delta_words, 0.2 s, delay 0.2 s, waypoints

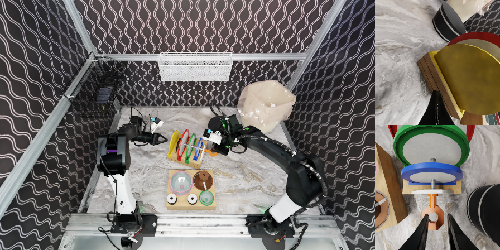R 126 739 454, -49 84 24, 33 -7 94, 29. L -133 787 534, 85 51 16, 49 -62 -62, 0. Camera 870, -1 77 63, 100 1 0

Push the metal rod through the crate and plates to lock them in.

R down 21 near 7 tipnear 4 ccw 1 close 1 L right 0 tipaway 0
